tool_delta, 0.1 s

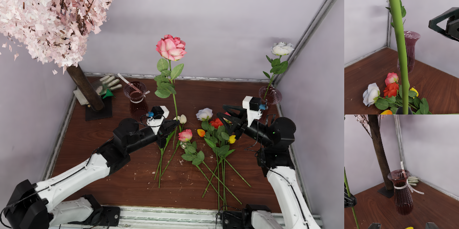R 185 606 390, -80 -1 59, 59 15 80, 38. L 20 651 369, 86 10 51, 52 -11 -85, 0. Camera 959, 1 85 53, 100 -1 0

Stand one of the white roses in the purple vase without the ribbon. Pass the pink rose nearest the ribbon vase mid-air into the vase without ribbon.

R490473510501498501501 L500500500500500500500
